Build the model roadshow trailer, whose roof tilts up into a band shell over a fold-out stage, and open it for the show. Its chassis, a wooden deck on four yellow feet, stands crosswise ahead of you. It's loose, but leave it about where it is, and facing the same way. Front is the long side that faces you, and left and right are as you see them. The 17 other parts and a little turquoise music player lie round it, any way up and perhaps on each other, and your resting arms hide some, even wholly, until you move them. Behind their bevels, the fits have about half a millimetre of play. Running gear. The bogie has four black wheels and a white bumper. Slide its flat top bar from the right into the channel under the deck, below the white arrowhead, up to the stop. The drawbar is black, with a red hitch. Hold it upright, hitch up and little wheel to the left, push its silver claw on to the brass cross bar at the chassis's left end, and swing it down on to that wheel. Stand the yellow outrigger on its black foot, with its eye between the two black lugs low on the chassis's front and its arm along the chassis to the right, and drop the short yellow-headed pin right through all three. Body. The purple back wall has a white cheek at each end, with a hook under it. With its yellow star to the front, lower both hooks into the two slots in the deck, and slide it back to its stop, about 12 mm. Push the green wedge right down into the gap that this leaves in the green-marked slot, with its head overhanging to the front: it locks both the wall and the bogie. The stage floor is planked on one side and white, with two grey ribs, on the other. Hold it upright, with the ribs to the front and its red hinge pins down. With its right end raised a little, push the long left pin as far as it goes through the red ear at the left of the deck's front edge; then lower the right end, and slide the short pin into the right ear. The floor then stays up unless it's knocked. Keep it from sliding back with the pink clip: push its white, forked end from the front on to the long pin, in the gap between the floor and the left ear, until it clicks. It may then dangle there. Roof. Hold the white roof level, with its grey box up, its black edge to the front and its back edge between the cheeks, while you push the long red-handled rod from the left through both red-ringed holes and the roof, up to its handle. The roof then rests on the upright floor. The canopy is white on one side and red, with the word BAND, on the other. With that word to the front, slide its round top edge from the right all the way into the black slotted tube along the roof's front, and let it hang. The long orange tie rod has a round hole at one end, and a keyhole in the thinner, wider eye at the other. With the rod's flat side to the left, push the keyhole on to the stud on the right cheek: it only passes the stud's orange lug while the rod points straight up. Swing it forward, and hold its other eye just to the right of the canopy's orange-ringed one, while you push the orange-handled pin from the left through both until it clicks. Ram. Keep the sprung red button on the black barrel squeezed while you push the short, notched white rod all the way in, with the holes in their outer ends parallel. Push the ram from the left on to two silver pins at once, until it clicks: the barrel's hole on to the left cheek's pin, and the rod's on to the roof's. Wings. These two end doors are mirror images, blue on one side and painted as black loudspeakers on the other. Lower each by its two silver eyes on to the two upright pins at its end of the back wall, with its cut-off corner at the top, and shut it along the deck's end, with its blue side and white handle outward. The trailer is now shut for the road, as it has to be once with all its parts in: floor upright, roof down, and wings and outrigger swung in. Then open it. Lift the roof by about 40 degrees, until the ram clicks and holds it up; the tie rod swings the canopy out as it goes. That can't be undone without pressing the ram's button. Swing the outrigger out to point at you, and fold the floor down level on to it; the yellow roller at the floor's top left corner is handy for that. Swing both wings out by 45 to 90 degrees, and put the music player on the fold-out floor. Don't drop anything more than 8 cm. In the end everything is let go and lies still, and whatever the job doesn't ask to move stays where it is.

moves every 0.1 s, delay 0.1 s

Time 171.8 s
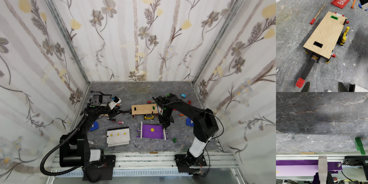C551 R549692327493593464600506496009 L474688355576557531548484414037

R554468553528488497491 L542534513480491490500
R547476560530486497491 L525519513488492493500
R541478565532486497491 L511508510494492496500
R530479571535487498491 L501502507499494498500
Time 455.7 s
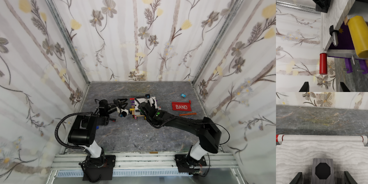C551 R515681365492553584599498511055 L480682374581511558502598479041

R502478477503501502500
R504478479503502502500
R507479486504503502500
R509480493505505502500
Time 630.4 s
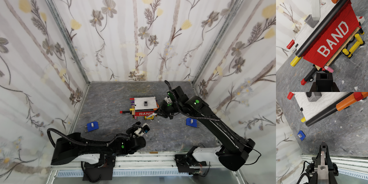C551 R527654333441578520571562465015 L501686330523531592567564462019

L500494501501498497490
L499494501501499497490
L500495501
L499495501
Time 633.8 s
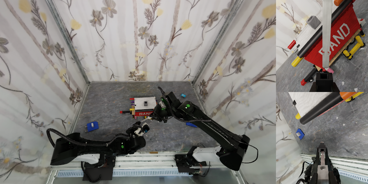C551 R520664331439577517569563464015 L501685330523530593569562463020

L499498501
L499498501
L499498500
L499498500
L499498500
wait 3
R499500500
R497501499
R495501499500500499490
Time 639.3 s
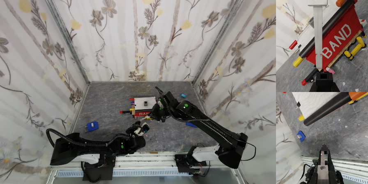C551 R518663332441578520570562464015 L501684330523529593569562464020

R504500497
R504500497
R504500497
R504500497
R504500497
R503500498
R503500498
R503500497
R503500497
R504500497
R504500497
R503500497
R504500497
R503500497
R504500497
R503500498
R503500497
R503500498
R503500497
R503500497
R503500497
R504500497
R503501497
R502501496499498500490
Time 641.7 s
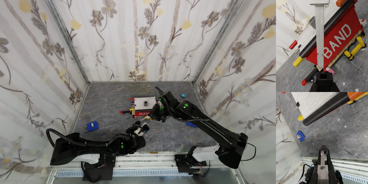C551 R518663332441578520570562464015 L500684330523529593569562464020

R500502496
R500504495
R499504495
R499505495
R500505496
R500505496
R500505496
R500505496
R500503496
R500500497
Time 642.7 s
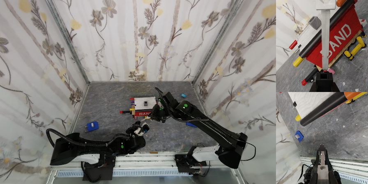C551 R518665332442579519571561464015 L500684330523529593569562464020

R500498498
R500498499
R500498499
hold
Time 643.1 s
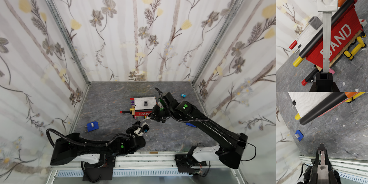C551 R518664331441579519570561464015 L500684330523529593569562464020

hold
R500499499
R499500499
R498500499
R498500500
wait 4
R499501501
R499502501
R499503501
R499504501
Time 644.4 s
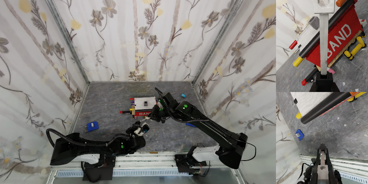C551 R517664331440578519570562465015 L500684330523529593569562464020

R499504501
R499503501
R500502501
R500502501
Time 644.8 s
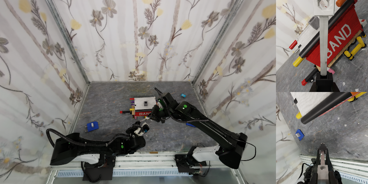C551 R517664331440578519570562465015 L500684330523529593569562464020

R500502501
R500502500
R500502500
R500502501
R500502501
R500502501
R500502501
R500502501
R500502501
R500502501
R500502501
R500502501
R500502501
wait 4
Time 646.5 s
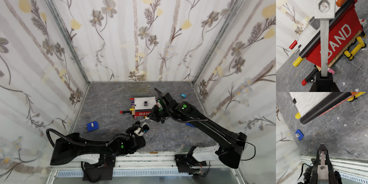C551 R517665331440578518570562465015 L500684330523529593569562464020

hold
R500500500
R500501500
R499502500
R498503500
R498504500
R497504499
R497504499
R497504500
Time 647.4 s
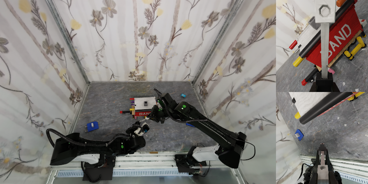C551 R516666331440578518570562465015 L500684330523529593569562464020

R497505500
R496505500
R495506500
R494507500
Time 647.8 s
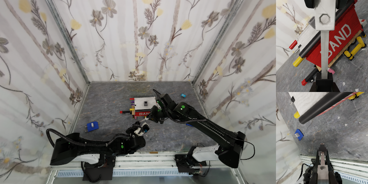C551 R515667331440578518570562465015 L500684330523529593569562464020

R494507500
R494507500
R494507500
R494507500
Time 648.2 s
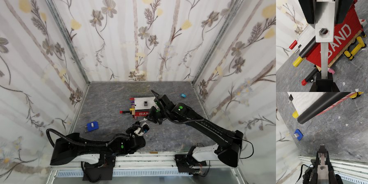C551 R513669331440578518570562465015 L500684330523529593569562464020

R494507500
R494507500
R494507500
R493508500
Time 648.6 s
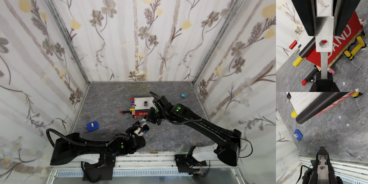C551 R512670331440578518570562465015 L500685330522529593569563464020

R492509500
R491510500 L502498501
R490511500 L503497501
R490512499 L504496500
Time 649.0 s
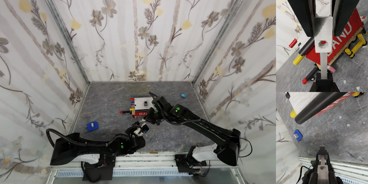C551 R511671331440578519570562465015 L499686330521530593568564464020

R489513499 L505495500
R500500500500500500490 L506494499501501497490
R500500500 L508493499501501497490
L508493499501501496490
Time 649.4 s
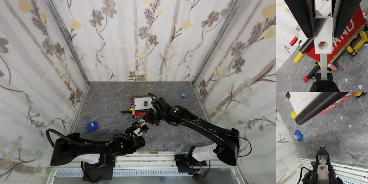C551 R510672331440578519570562465015 L498686330520530593568564465019

L508493499501501496490
R501500500 L508493499501501497490
R502499501 L508492499501501497490
R504498501 L508493499501501497490
R504498501 L508492499501501497490
R505497500 L508493499501501497490
R506496500 L508493499501501497490
R507496501 L508493499501501497490
R507495501 L507494499
R506495500 L506495499
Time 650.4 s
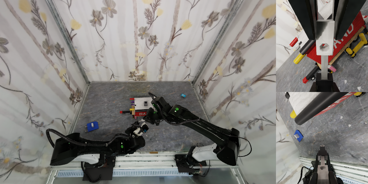C551 R510672331440578518569562464015 L499686330521530593569563465019

R506495500 L506495499
R506495500 L506495499
R506495500 L506495499
R506495500 L506495499
R506495500 L506495499
R505495500 L505496500
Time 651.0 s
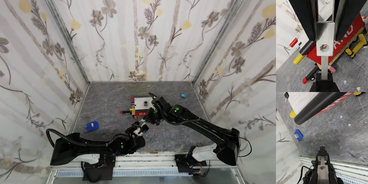C551 R511672331440578518570562464015 L500685330521529593569563464020

R504496501 L503497500
R502497501
R502498501
R502498501
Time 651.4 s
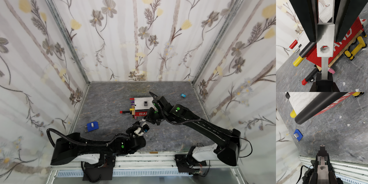C551 R512671331440578518570562465015 L501684330522529593570562464020

R501498501
R501498501
R501498501
R501498501
R501498501
R501498501
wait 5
L498501501
L498501501
L498501501
R499501500 L498501501
R497502499 L498501500
R496503499 L498501500
R495505499 L498502500
R494507500 L498502500
R493508500 L498501500
R492510500 L499502500
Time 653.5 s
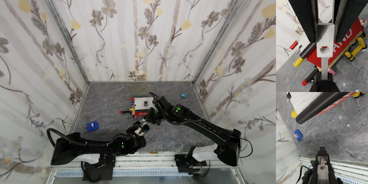C551 R512671331440578519570562466015 L501684330522528593570562465020

R491512500 L499502500
R491514500 L499502500
R490515500498500501490 L500503500
R489516500 L500503500
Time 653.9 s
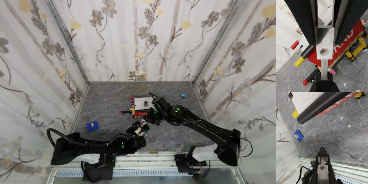C551 R511671331440578520570563466015 L500684330521528594570563466020

R489517500 L500503500
R489517500 L500503500
R489517500 L500503500
R491515500 L500503499
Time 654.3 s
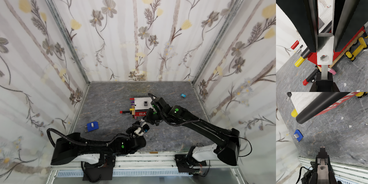C551 R510672331440577520570563467015 L500684330521528594570563466020

R492514500 L501502499
R493513500 L501503499
R493513500 L500502499
R493512500 L500502499
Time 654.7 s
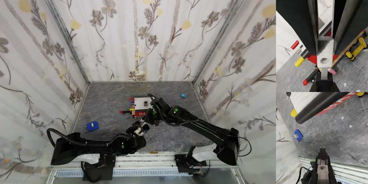C551 R509673331440577519570563467015 L500684330521528594570563466020

R494510500 L500503500
R497507500 L500502500
R498505499 L500502499
R499505500 L501502499
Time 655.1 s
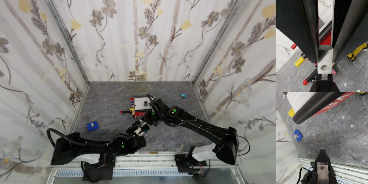C551 R508675331439577519570563466015 L500684330521528594570563466020

R499505500 L501502499
R499505500 L500502499
R499505499 L500502499
R499505499 L500502500
R499505499 L500502499
R499504499 L501502499
R499504499 L501502499
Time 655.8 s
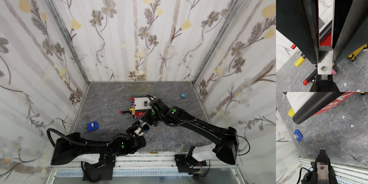C551 R507675331439577519570563466015 L500684330521528594570563466020

R499504499 L500502500
R499504499 L500502499
R499504499 L501502499
R500503499 L501502499
R500503499 L501502499
R501503499
R501502499
R501502499
R500502499
R500502499
R500502499499500500516
R501502499499500500516
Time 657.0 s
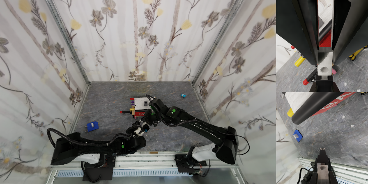C551 R507675331439577519569563466018 L500684330521528594569563466020

R502501500499500500513
R503497500
R506492501
R509488501
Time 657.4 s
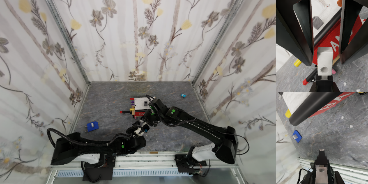C551 R507676331440578519570563465030 L500684330521529593569563465020

R514482501
R518475500
R518470500501497502500
R517469497502496502500
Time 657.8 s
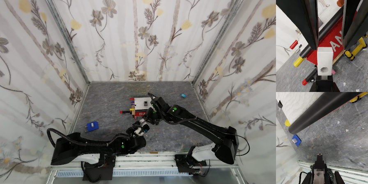C551 R512675335442579521569561462030 L501684330521529593570563465020

R511476493501495502500
R506482491501495502500
R503486491500495502500
R502486492500496502500
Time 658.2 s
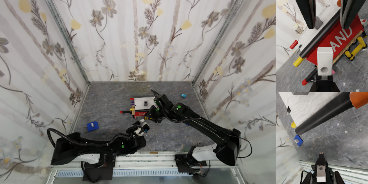C551 R515672335442579521570561462030 L501684330521529593570563465020

R502486492501496503500
R502485493501496503500
R501485493501496503500
R501486493501496503500
R501485493501496503500
R501485493501497503500
R501486493501497503500
R501486493501497503500
R501486493501497503500
R501485493501497503500
R501486494501497503500
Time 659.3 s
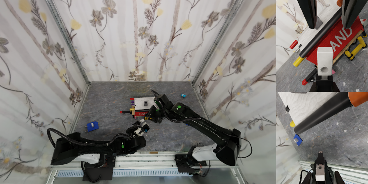C551 R515672335442579520570561463030 L501684330521529593570563465020

R501487494501497502500
R501489495500497502500
R501490495500497502500
R500489496501497502500
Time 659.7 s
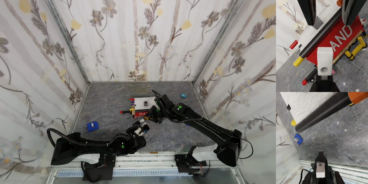C551 R515671334441578520570561463030 L501684330521529593570563465020

R500489496501497502500
R500489497501497502500
R500489497501497502500
R500489497501497502500
R500490497501498502500
R501490497
R501491497
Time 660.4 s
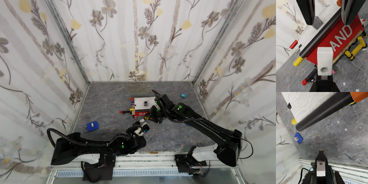C551 R515670334441578520570562464030 L501684330521529593570563465020

R501492497
R500492497
R500493497
R500493497
R515490504510491499500 L484488513502511499490
R530487511519484496500 L469476525505522497490
R543490516527477493500 L458469537508534495490
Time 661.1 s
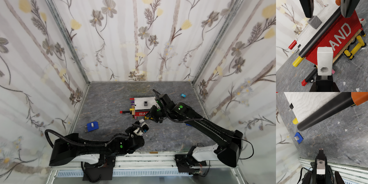C551 R518668336440577523571564471030 L493684334526530592569561461020

R548498515531472491500 L468466537512545495490
R548510512532468488500 L483477531514556499490
R546514512533465487500 L491489527514565502490
R543513513535464488500 L485494530515571499490
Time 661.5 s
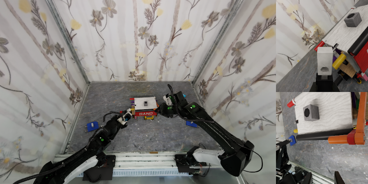C551 R536669343442575533580560505030 L478677348545522587565559452020

R541509515537462489500 L477491534517575495490
R539508515539461490500 L479490538521580491490
R537507516540460491500 L480487543526583486490
R536509515540460491500 L496498538529578485490
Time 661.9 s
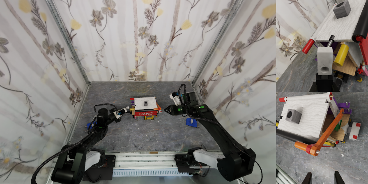C551 R552673349441571539580545539030 L476684359570525567548554430020

R535510515540460491500 L512519528528570487490
R532518515538460491500 L523528508524555491490
R530523514537461492500 L530520488520537496490
R514517506527470496500 L527491477518522498490
